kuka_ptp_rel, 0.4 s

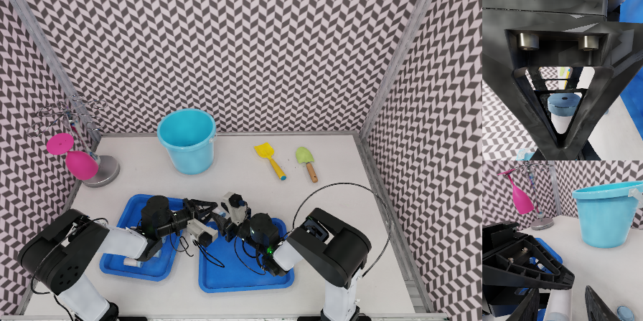R joints 45 105 28 72 -5 7, 304 17 124, 64 76 -10, 75 -65 -14, 46. L joints -29 97 28 55 30 88, 315 33 117, 48 -85 -22, -27 10 -96, 22. Camera -124 -63 881, 64 1 -77, 0 -100 -1

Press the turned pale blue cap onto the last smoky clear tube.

R: PTP_REL {A1 0.31, A2 -0.03, A3 -0.09, A4 0.05, A5 0.31, A6 0.03}
R: GRIP(46.3)
L: PTP_REL {A1 -0.04, A2 0.24, A3 0.02, A4 0.27, A5 0.01, A6 -0.11}
L: GRIP(16.5)
